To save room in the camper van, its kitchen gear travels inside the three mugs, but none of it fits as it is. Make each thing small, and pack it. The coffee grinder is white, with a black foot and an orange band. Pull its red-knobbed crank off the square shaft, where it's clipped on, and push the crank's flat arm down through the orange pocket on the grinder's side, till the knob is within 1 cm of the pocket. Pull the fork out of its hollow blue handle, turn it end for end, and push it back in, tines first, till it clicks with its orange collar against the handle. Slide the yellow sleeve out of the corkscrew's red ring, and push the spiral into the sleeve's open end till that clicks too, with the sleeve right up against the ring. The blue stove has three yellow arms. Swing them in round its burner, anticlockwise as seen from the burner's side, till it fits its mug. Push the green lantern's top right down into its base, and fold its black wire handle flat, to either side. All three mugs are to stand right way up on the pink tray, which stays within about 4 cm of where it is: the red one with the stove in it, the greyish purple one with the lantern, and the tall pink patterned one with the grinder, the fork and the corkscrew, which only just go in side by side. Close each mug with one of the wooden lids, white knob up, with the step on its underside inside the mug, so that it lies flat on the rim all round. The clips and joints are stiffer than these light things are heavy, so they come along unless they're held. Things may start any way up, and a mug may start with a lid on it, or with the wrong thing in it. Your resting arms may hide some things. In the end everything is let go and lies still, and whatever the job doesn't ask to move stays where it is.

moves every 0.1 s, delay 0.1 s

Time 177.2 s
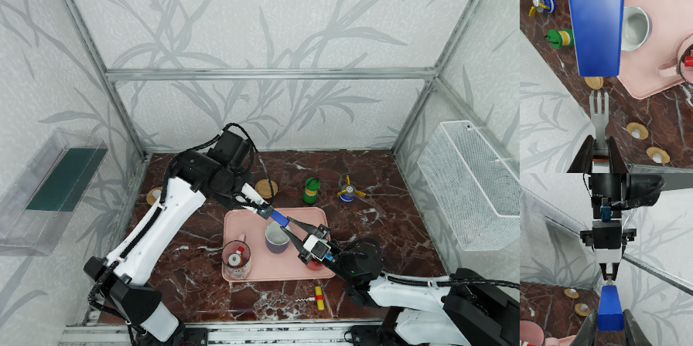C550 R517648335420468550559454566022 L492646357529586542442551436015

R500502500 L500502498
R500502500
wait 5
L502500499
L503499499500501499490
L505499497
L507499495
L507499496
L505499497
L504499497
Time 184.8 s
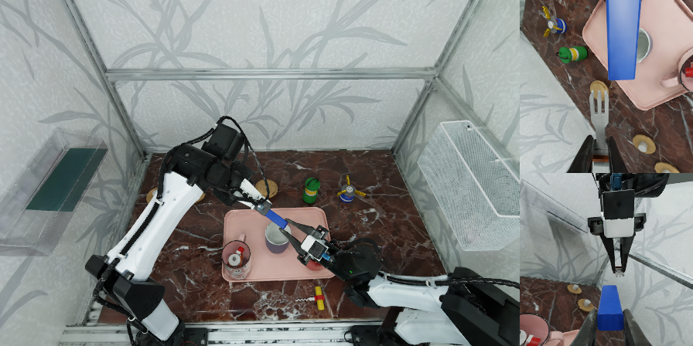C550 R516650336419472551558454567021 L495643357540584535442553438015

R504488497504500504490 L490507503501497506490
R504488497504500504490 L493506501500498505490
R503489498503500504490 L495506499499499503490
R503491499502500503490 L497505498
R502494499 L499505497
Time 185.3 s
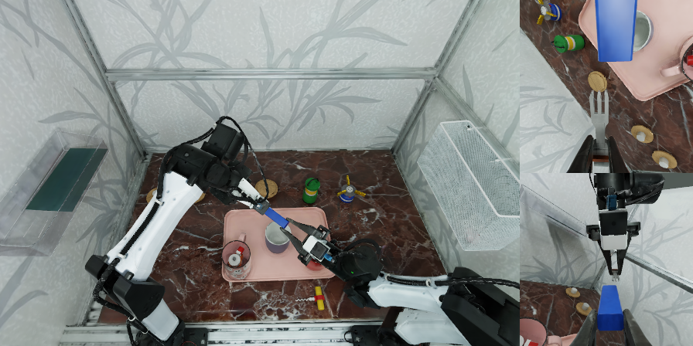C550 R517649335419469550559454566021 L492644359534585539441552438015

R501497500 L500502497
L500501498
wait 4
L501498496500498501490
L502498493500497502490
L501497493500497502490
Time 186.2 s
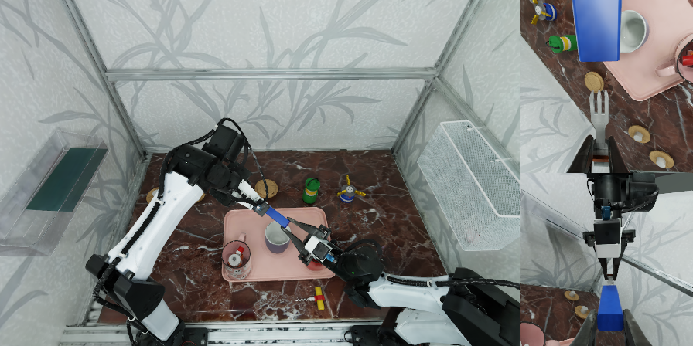C550 R517647335420467550560455566021 L491645358533587538441550437015

L504496493501497501490
L505495494
L507495493
L506495494
L503495496
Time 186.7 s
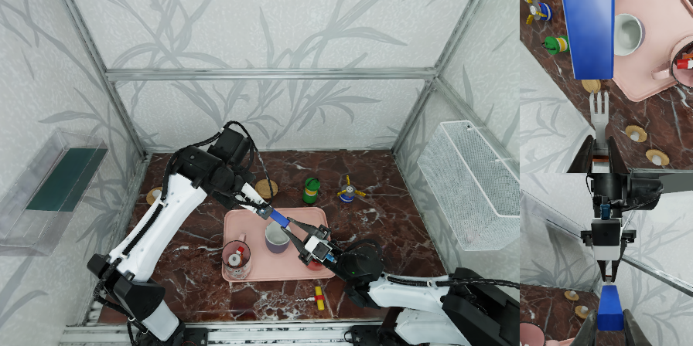C550 R517647335420467550560455566021 L493646356530588537440548436015

L501495498
L500495498
L501495498
L501495498
L501495498
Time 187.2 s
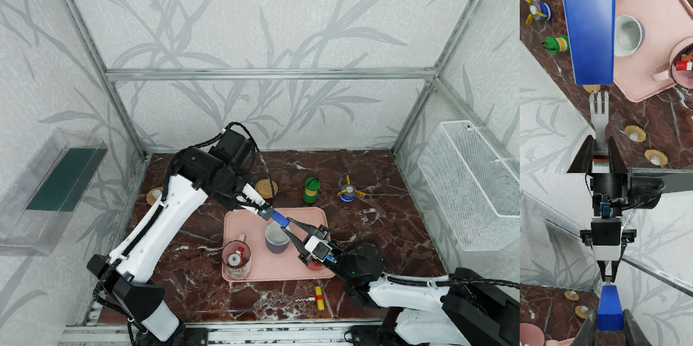C550 R517647335420467550560455566021 L493646355530588538441548435015

L501497499
hold
hold
hold
hold
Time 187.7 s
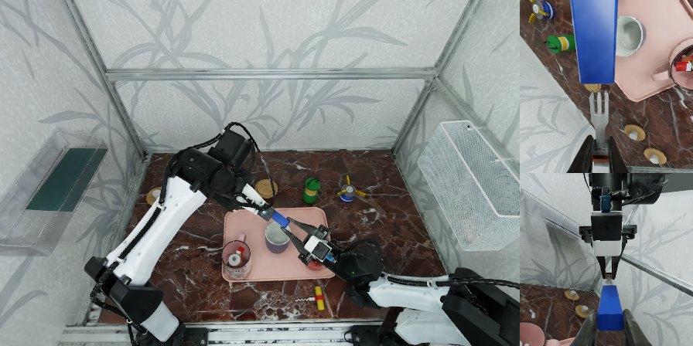C550 R517647335420467550560455566021 L493645355530587539442549435015

hold
L503501500
L504502498499501501490
L506502496
L507502495
L505502497
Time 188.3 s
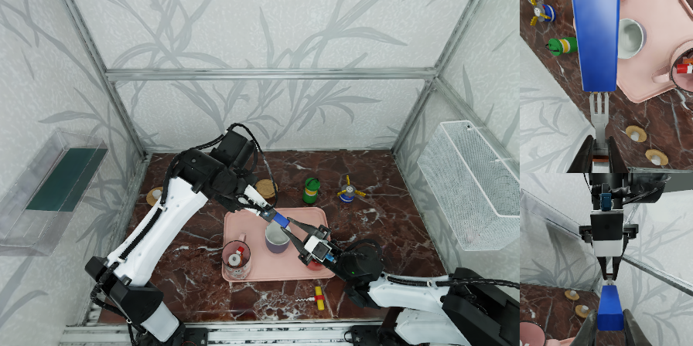C550 R517647335420468550560455566021 L495645354531587539441549436015

L504502497
L504502497
L505502496
L504502497
L502502499
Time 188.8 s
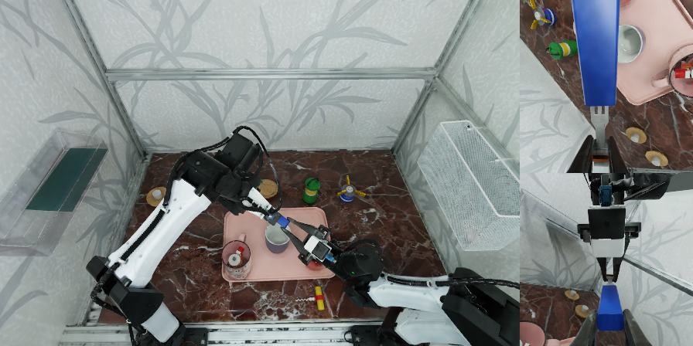C550 R517648335420468550560455566021 L497645352530587539441549436015

hold
hold
L500502500
hold
hold
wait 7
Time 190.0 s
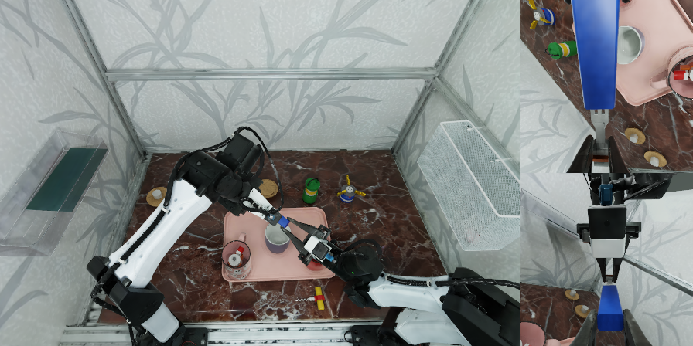C550 R517648335420468550560455566021 L497645352530587539441549435015

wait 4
L504499497
L507499494500500499490
L509499492
L506499495500500498490
L504499496
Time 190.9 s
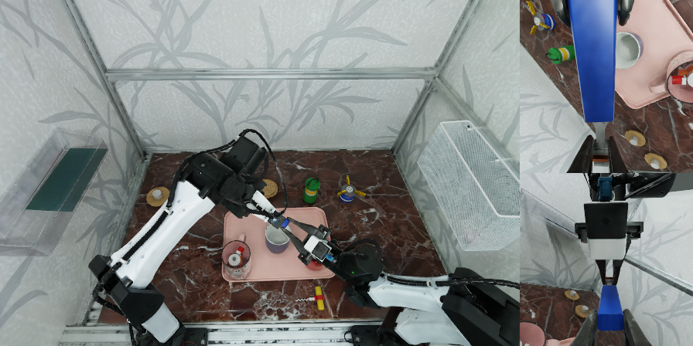C550 R517647335420468550560455566021 L499646350530588538440548436015

L504499496
L506499495
L507499494500500498490
L505499496
L502499498
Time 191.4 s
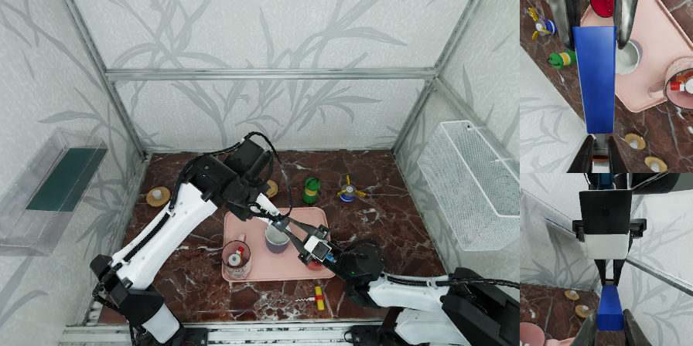C550 R517647335420468550560455566021 L501646348531588537440548436015

hold
hold
hold
L500499499501500499518
L500499499501500499518
L500498499501500499516
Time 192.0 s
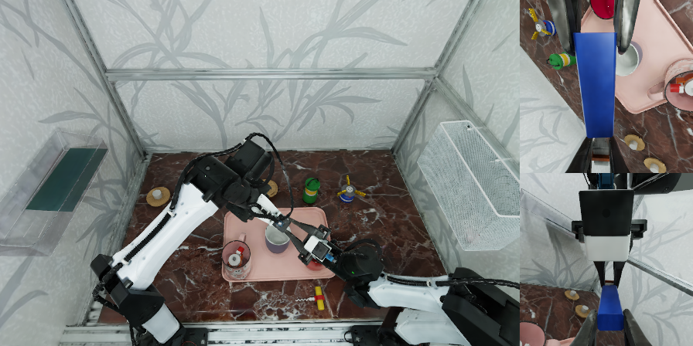C550 R517647335420468550560455566021 L502646348531588537441548435016

L499496499
L499496499
L499497499
L495501503496500497500
L492505506493500496500
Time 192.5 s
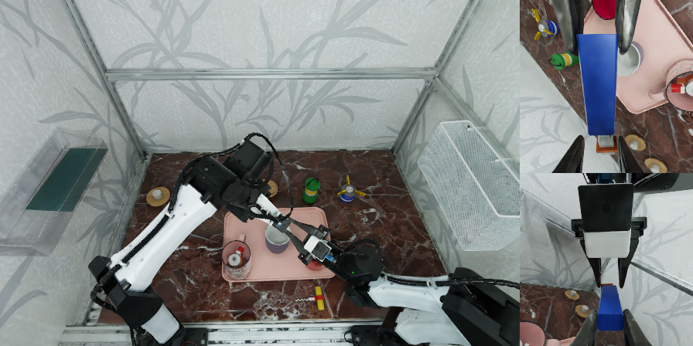C550 R517648335420468550559455566021 L502645348532587537441549436032

L493506506491501495500
L493507505492501496500
L497508502492503497500
L497509502493503497500
L496510503493502498500
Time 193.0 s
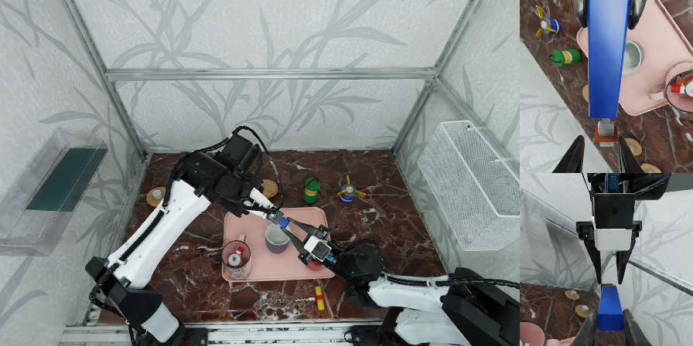C550 R517648335420468550559455566021 L498645350536587534446549432032

L496511504492502498500
L496510503493502498500
L498510502493502499500
L501510500494503500500
L502510499495503501500
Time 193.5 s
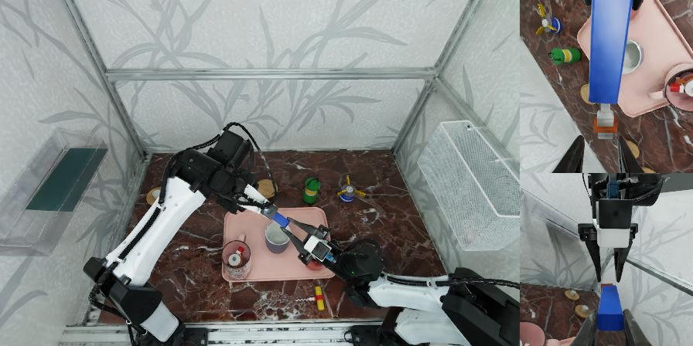C550 R517648335420468550559455566021 L496646352539587532449549429032

L502510500495503501500
L502510500495503501500
L502510500495503501500
L501508501496502501500
L500503500
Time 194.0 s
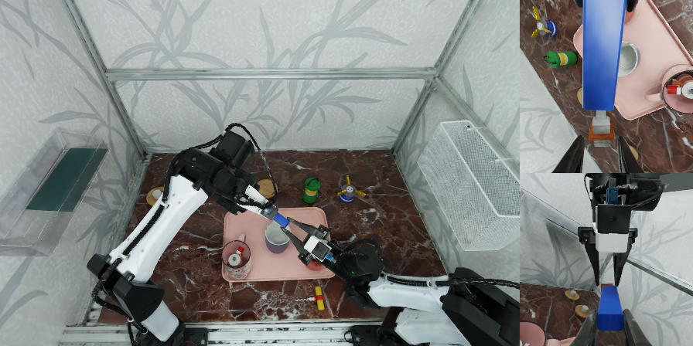C550 R517648335420468550559455566021 L497648352539588528447546429032

hold
L500496499
L500496500
L500497501
hold
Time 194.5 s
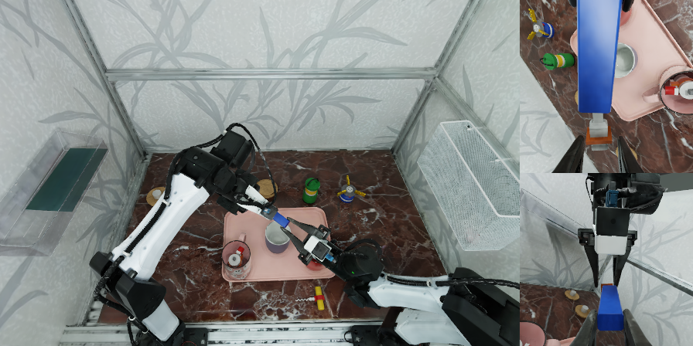C550 R517648335420468550559455566021 L497648351539588526446545428032

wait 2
L499500502501498500500
L497500503502497501500
L497500503502497500500
L497500503502497500500
L497501502502497501500
L497501501501497501500
L497501501501497501500
L497500500
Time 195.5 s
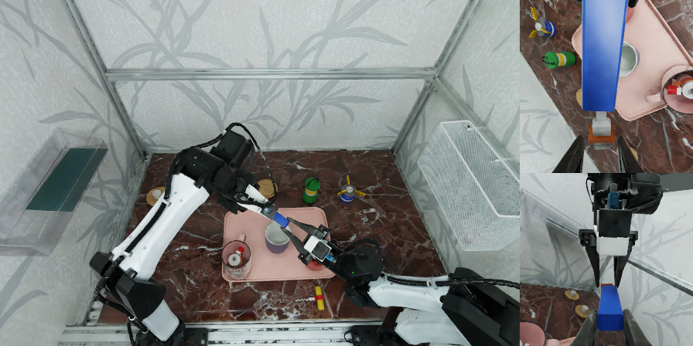C550 R517648335420468550559455566021 L497648352539588527447545428032

L498499500
L499498499
L500498499
hold
hold
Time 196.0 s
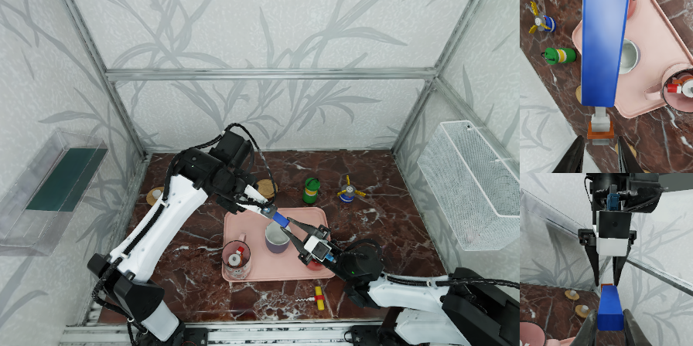C550 R517648335420468550559455566021 L496648352538588529449546428032

hold
hold
L500501500500500500468
L500501500500501500468
L500500500500501500486
L501500500500501500487
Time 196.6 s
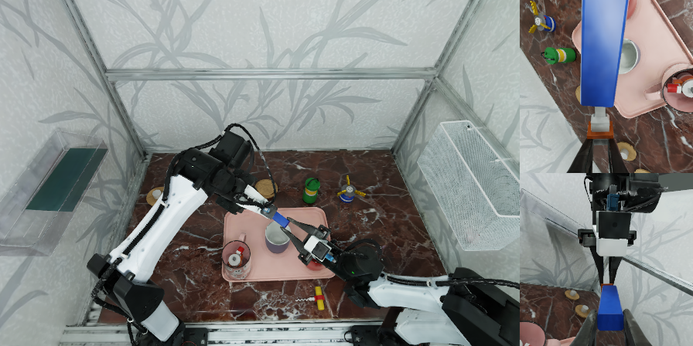C550 R517648335420468550559455566021 L496648352537588529449546428014

L501500499500501500487
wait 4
R500499500499500498490
R500498501497499495490
R500498502495499493490
R499498502494498492490
R498499502493498491490
R498500502493497491490
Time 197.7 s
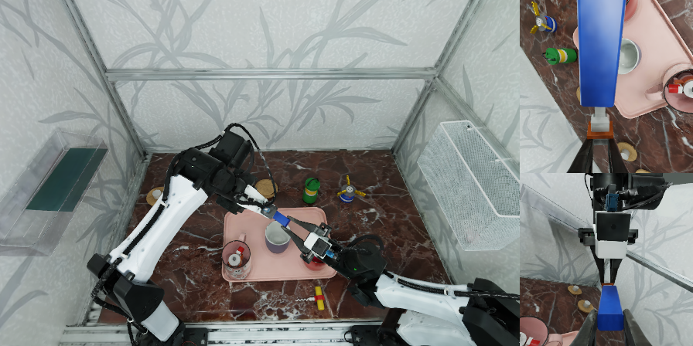C550 R517646335418474550556454568021 L496648353538588530449547428014

R493503506494498493490
R488505509496498496490
R484506513497499498490
R483506514
R486504514500498501490
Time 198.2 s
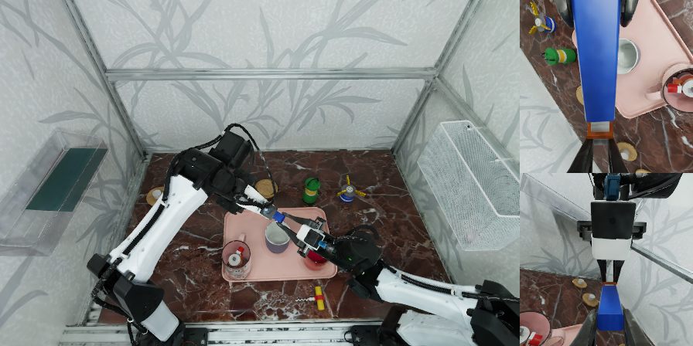C550 R513647338415482550552453572021 L496648352538588529448546428014

R488505515501497503490
R489506516502496503490 L503500499
R490506518502496503490 L505499497
R491506518502497503490 L507499495498502497490
R490507519501497503490 L510500491497504496490
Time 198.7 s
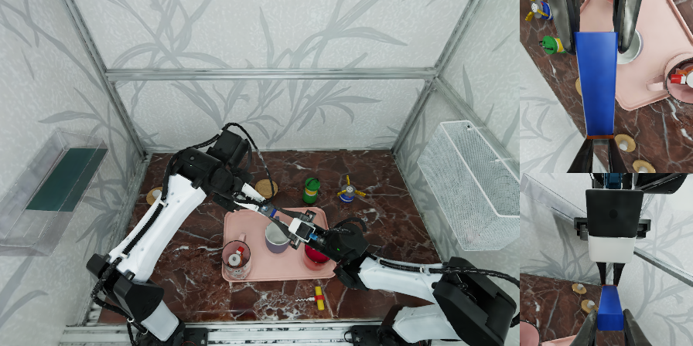C550 R509648344414478545550452572021 L492648355533588534450547427014

R492507515 L513500488496505496490
R495505511 L516500485494506495490
R501503501496502499490 L519500482493507494490
R504501495495504497490 L519500482493507493490
R507501492494505496490 L519500482493507493490
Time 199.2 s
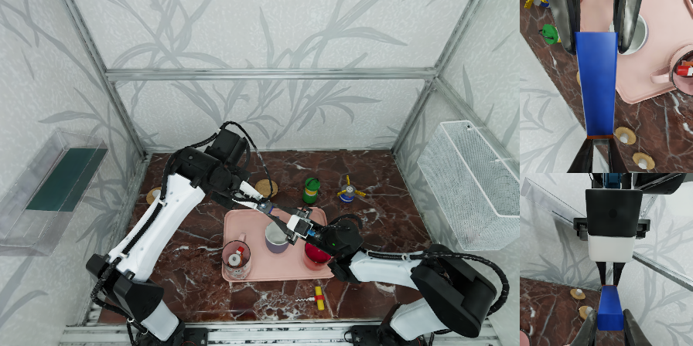C550 R507649346413475542549452573021 L491648357530588537451548427014

R507502494495505497490 L518500484493507493490
R505502494497504498490 L514500486494506494490
R504502495498504498490 L511501489495505496490
R505503494498504497490 L510501490496504496490
R506502493498504497490 L509501492496504497490
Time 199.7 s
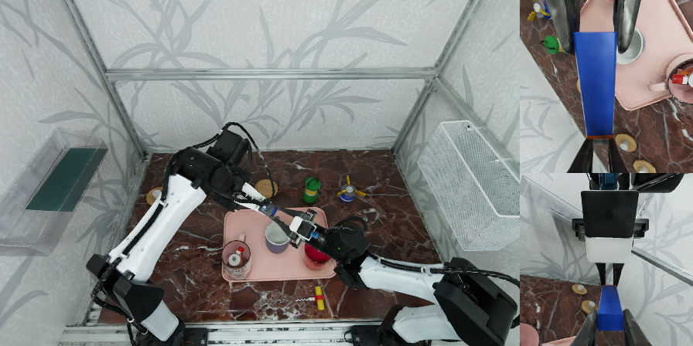C550 R509648344414478546550454573021 L493648355534588534450547427014

R505502493498504497490 L507501494497503497490
R505502493498504497490 L505501496498502498490
R504503495499503498490 L503501498
R502503497
R501503499 L500501502
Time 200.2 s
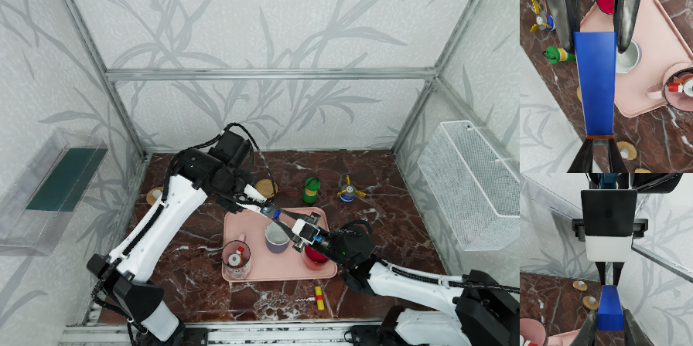C550 R511647341415482549552455573021 L496648353538588530449547428014

R500504499 L499501502
R500504499 L499502502
R501504499 L499501502
R501503499 L499501502
R501504499 L499501502
R501504500 L499501502
R500503500 L499501502
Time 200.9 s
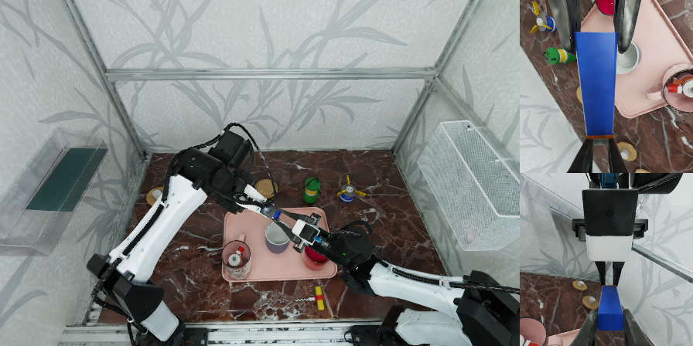C550 R511647340415482549552455572021 L496648352538588529449546428014

R500503501 L498501503
R500503501 L498501502
R501503501 L498502502
R501503501 L498502502
R500503501 L498501502500499501519
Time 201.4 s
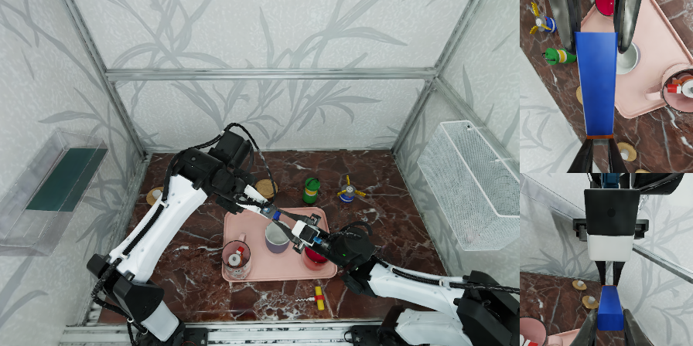C550 R511647340415482550552454572021 L496648352538588529449546428014

R500502501 L498500502501499501519
L498500503501499501516
L497499506
L497499505
L497499505
R505512494494499494490 L488489496499497503500
R512522488489498489490 L479479486495495504500
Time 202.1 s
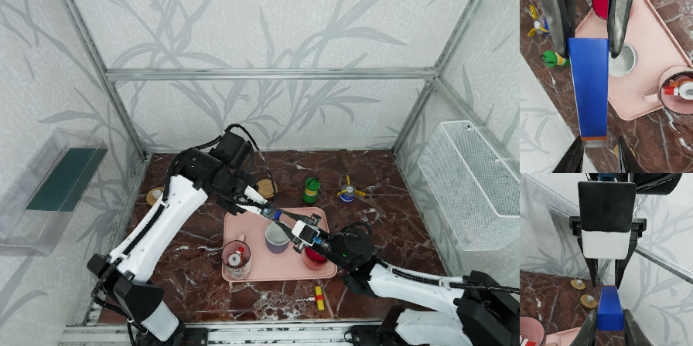C550 R512647341416482551553454571021 L496648351538588527448545427032

R513523485484498485490 L473465490494479498500
R510519485482498484490 L466458499494461492500
R502518487479498481490 L459471507491446489500
R496516488477497480490 L452482513490438486500
R491514488476497478490 L446492515489434485500
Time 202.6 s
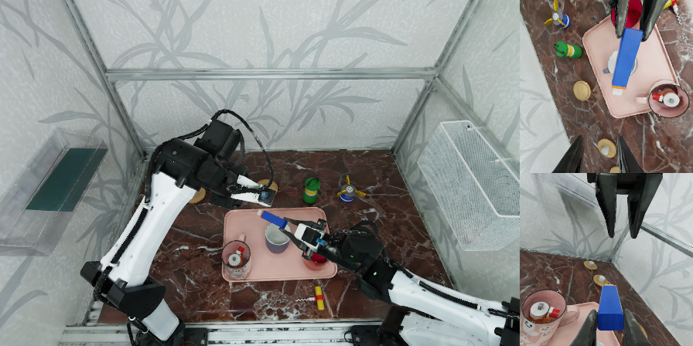C550 R515652336414504551544457579021 L492636348541586530475542413032

R491516488474498476490 L442496517491432484500
R488519488473498472490 L442499521493433484500
R486522488471499470490 L442501523494435484500
R485525487471499467490 L442503523496439485500
R486525486471499466490 L441503522498443487500
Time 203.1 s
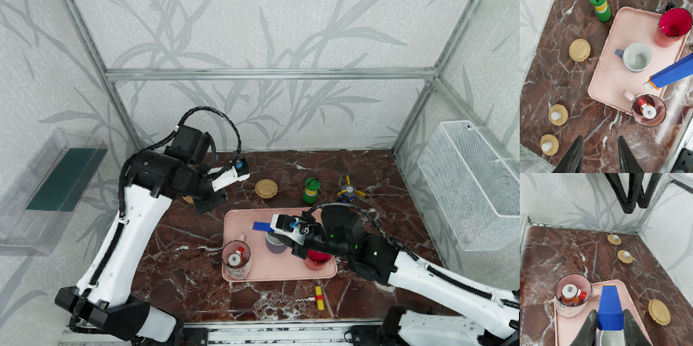C550 R507653333419542541529469591021 L476639350533586540547521414032

R487524487473500466490 L441501520500449489500
R488523487474500467490 L442497519502454491500
R490522488477500469490 L455495516503466495500
R490520489479500471490 L469493512504478499500
R492519490482500474490 L479493509505486502500
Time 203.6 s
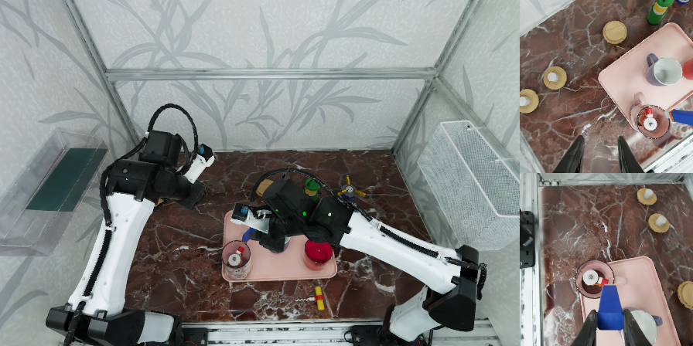C550 R495658332441577522519486597021 L461642354525585547584505446032

R493518491484500477490 L481494507505489504500
R499522491487500481490 L481494507505490504500
R503524491489500484490 L481494506505491505500
R508519490491501489490 L482495505505492505500
R508509491494501493490 L485496504504494505500
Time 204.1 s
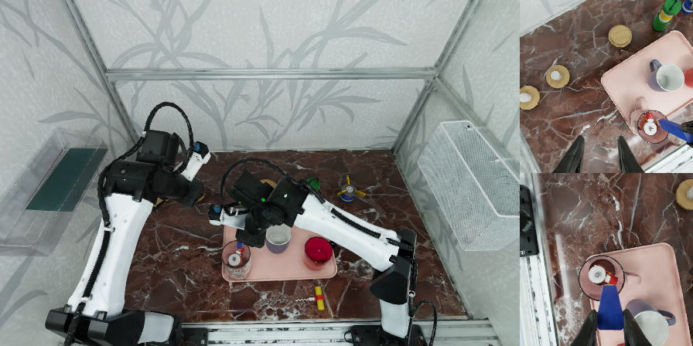C550 R489666333460591510516496599021 L459641355523583550587505452032

R506500492496501497490 L490498503502496504500
R504497493497501499490 L494500502501498503500
R503497494 L497501502
R503497494
R502496495
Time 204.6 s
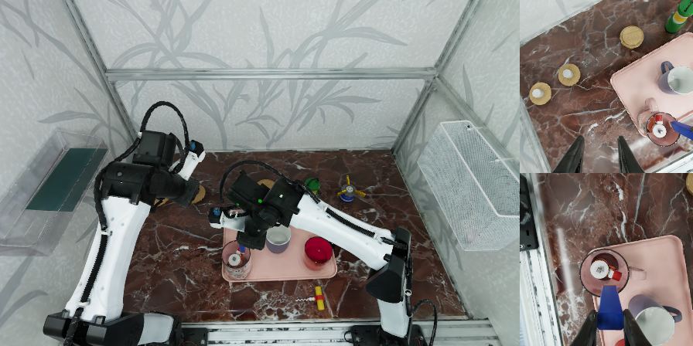C550 R490668332464593508516498599021 L456640355518583553589510456032

R502496496
R501497497
R500499497
R500499498
hold
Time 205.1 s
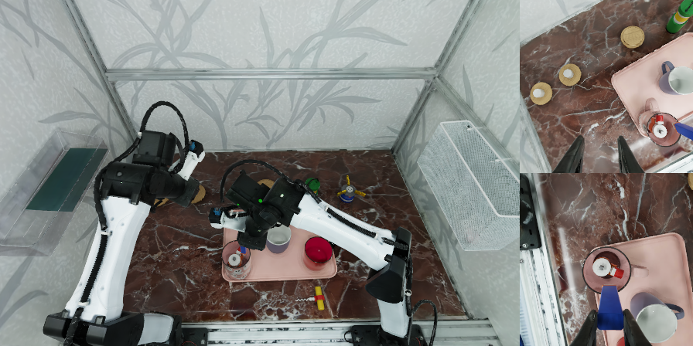C550 R491667331464593507517499598021 L456640355517583554589510456032

hold
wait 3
R499502500
R498504500501499502490
R498504500
R498503500
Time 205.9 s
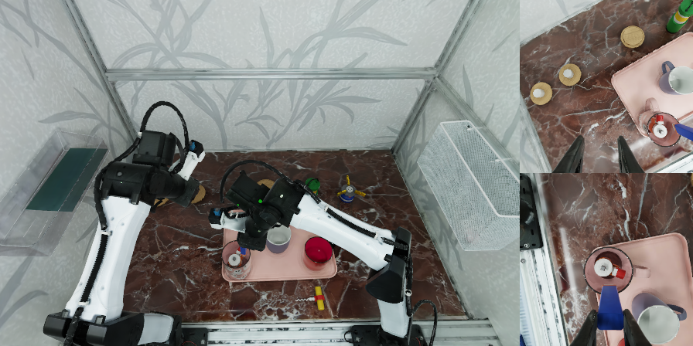C550 R491668330464593506517500599021 L456640355517583553589510456032

R498502501501499503490
R498505501501499503490
R499509500
R498510502
R498506502
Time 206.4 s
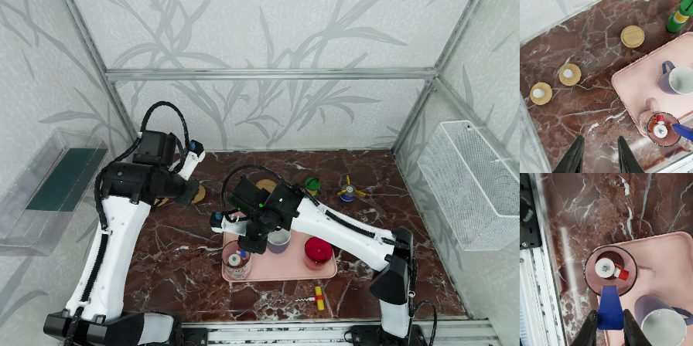C550 R491672330464593505516501599021 L456640356517583553589510456032

R498505502
R498504502
R499504502
R501505502
R502505501
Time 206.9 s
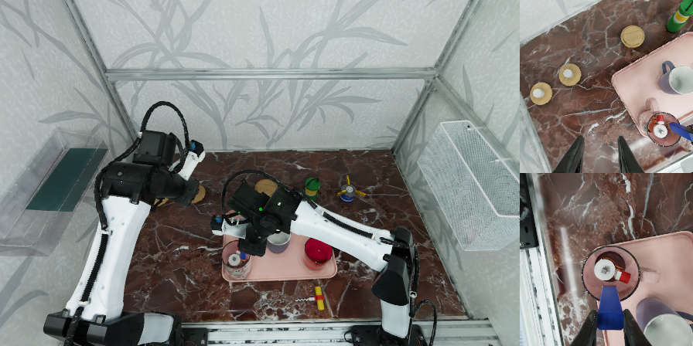C550 R491675330463593506516501599021 L456640356517583553589510456032

R503504501
R502501502
R500499503
R500498503
R501498503
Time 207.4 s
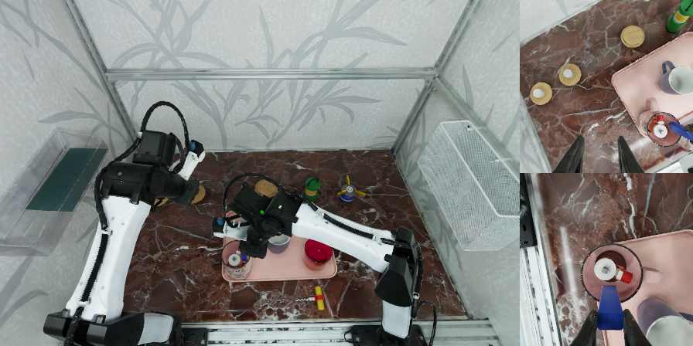C550 R491677330463593506516500599021 L456640356517583553589510456032

R501499502
R502499502
R501499502
R501499502
hold
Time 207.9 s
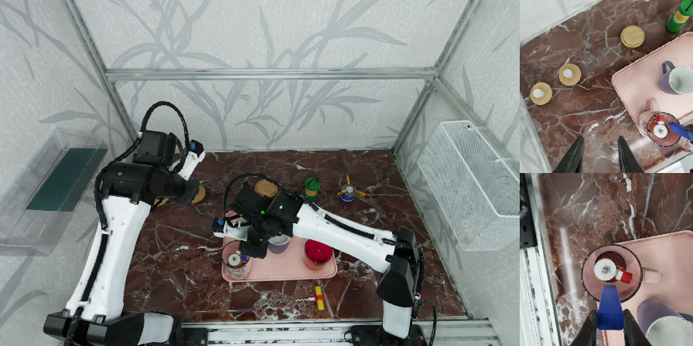C550 R491677330462592506516500599021 L456640356517583553589510456032

hold
hold
R501506500
R501512500
R501516500
R499517501
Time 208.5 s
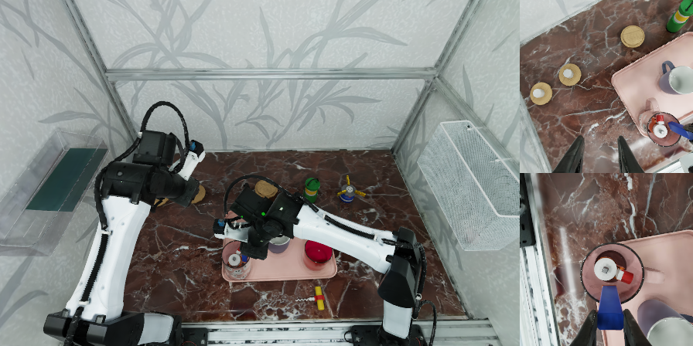C550 R492679329463593506516500599021 L456640356517583553589510456032

R497515502
R497513502
R497511502
R497509503
R498505502
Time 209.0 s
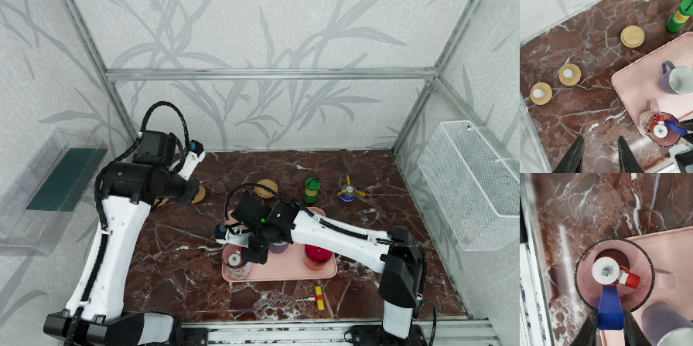C550 R492686329463593505515500599021 L456640356517583553589510456032

R498505502
R498506502
R498508501
R498507501
R498505501
